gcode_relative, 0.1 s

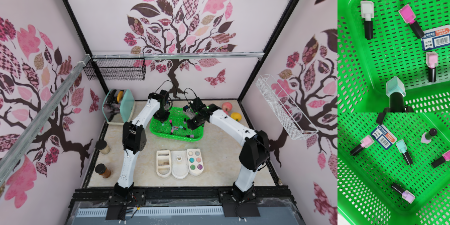R 365 -74 167, 30 23 -93, 59 -81 -1, 37. L 437 109 129, 14 -8 -99, -43 -90 1, 15. Camera -132 65 887, 64 0 -76, -1 -100 -1

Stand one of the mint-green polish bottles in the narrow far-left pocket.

T1 G91 G1 X23.9 Y3.3 Z-5.7 A-0.1 B-0.3 C-6.0 S30.5
T2 G91 G1 X-21.9 Y3.6 Z15.1 A-0.8 B-1.3 C-0.4 S0.0
